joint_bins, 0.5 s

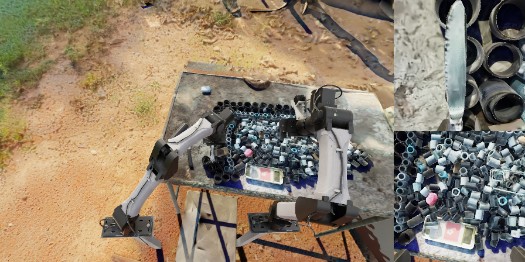R joints -12 77 98 -85 -6 -11, 273 -349 296, 45 2 -89, 0 -100 -2, 92. L joints -48 144 139 -73 -4 -46, 363 -76 63, 19 -8 -98, -4 -100 7, 24. Camera -159 25 955, 55 -2 -83, -3 -100 0

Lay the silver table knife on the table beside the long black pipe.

128 128 128 128 128 128 255 128 130 128 128 128 128 64
